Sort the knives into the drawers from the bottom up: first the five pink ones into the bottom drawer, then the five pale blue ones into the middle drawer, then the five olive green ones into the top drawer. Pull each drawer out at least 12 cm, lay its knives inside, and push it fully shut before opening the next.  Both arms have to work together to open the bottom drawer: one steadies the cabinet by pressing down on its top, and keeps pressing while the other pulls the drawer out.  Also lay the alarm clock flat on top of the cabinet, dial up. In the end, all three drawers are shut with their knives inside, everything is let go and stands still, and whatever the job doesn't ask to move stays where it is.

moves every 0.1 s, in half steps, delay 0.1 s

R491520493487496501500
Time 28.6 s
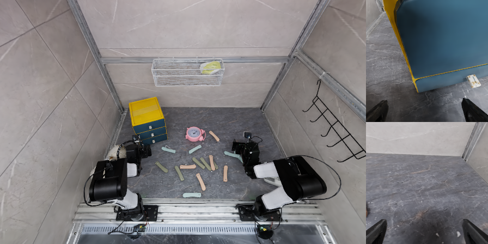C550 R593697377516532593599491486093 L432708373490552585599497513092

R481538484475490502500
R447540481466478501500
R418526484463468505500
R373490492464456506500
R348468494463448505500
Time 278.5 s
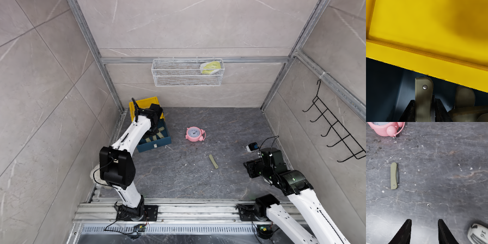C550 R582680330484577562597499526033 L444677372460588526581520556023

L502496504
hold
hold
hold
R510498492495504498500 L500500500498500501514
R518496482490508498500 L500500500498500501512
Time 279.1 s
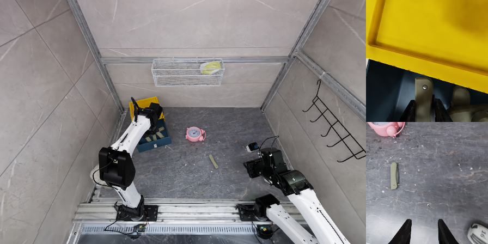C550 R582680330484577562597499526033 L444676373461588528581519556024

R560464488493532499500 L497478482490500502508
R596432497497554499500 L491458463481500506500
R621420504502570499500 L491432469488494503500
R622430502502570499500 L495426478496488502500
R592460497498552501500 L525436472504486498500
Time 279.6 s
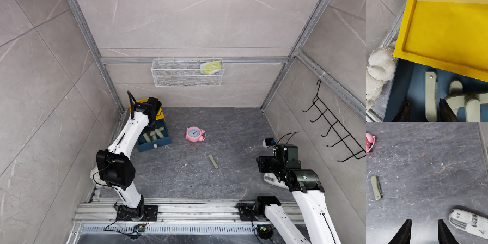C550 R601668330508576565599499488033 L444661372461587531580515558034

R559476495496532502500 L554448463506488500500
R524490496498514501500 L598462455510496498500
R507492497 L624464455516500496500
R501494497 L642486456519504494500
R501494497 L649506458519504494500
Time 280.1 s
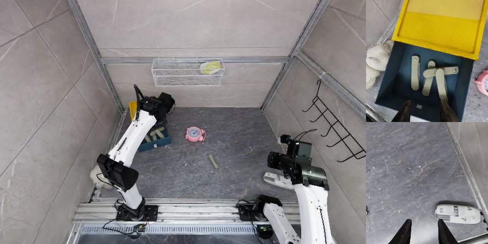C550 R608666330517576562597499474033 L462649367465583543582505557034

R501494497 L657546461512504497500
R499494498 L663574465505502502500
R499494498 L665604471498502505500
L666616472497502508500
L658618478498500505500
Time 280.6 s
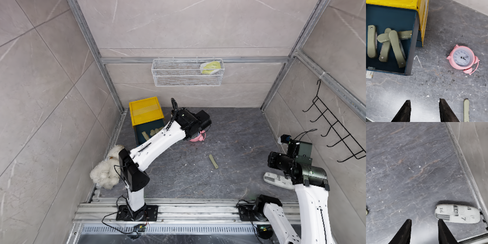C550 R608665330517576562597499474033 L501660357472581551589502546034

L650616481499500503500
L636624489500500500506
L626634491500500500506
L616640493500500500505
L612642493499502498500
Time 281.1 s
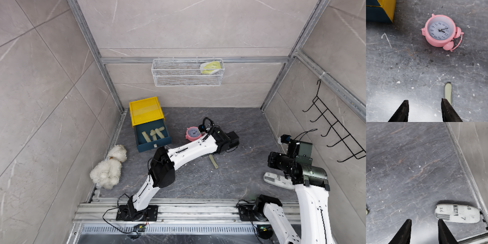C550 R608665330517577562597499474033 L528680354475581553591501542039

L592630492498504501500
L572616490
L548592491497502503500
L533576491
L513554490496500506500
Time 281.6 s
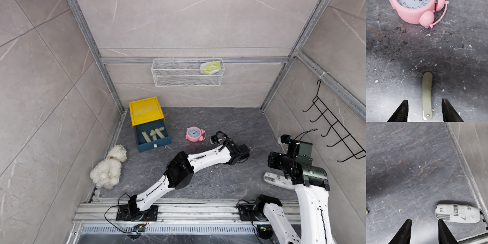C550 R608665330517576562596499474033 L545700353478581554592499539040

L505542491496500506500
L496534491496500506500
L496532491495500509500
L494534490495500509500
L491534489496500510500
